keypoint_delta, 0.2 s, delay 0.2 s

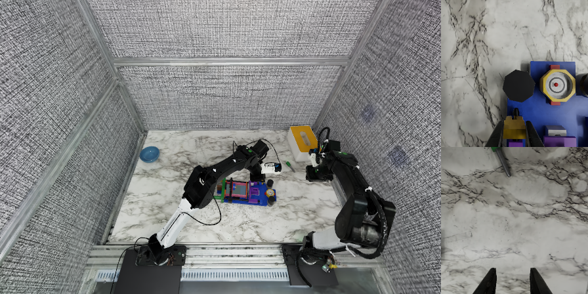R 423 765 441, 0 97 26, 100 0 0, 32. L 207 817 466, 49 87 -4, -9 0 -100, 19. Camera 897, -1 77 64, 100 1 0

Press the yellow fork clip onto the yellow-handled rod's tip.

R500500500495500500504500500 L499498499500501502500501493
